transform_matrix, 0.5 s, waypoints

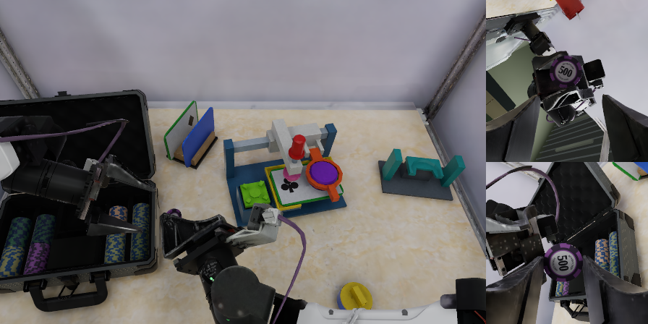R 266 97 222, 93 37 -2, 17 -47 -86, 38. L 283 158 237, -2 -89 -46, 74 -32 59, 64. Camera 8 5 719, 61 -2 -79, -1 -100 2
right matrix: 0.332 0.173 0.927 0.266 -0.799 -0.472 0.374 0.097 0.502 -0.864 -0.018 0.222; gripper: 0.038
left matrix: 0.677 0.736 -0.019 0.283 0.327 -0.324 -0.888 0.158 -0.660 0.595 -0.459 0.237; gripper: 0.064

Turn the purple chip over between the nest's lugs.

right matrix: 0.290 0.178 0.940 0.267 -0.825 -0.451 0.340 0.094 0.485 -0.875 0.016 0.240; gripper: 0.000
left matrix: 0.645 0.764 -0.015 0.279 0.310 -0.280 -0.909 0.147 -0.698 0.581 -0.418 0.246
